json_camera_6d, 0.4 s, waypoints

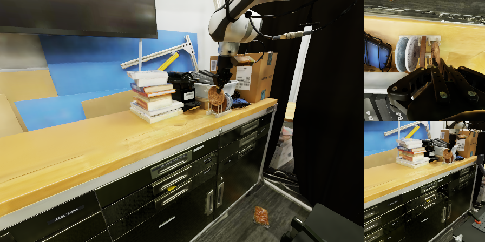R 192 -155 733, -7 86 50, -77 27 -58, 10. Camera 626, -4 -92 -38
{"arm": {"position": [0.192, -0.155, 0.733], "rotation": [0.633, 0.430, -0.644, -0.771, 0.273, -0.575], "gripper": 0.010}}

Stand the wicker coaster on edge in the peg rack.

{"arm": {"position": [0.191, -0.123, 0.745], "rotation": [0.633, 0.429, -0.644, -0.771, 0.273, -0.575], "gripper": 0.000}}
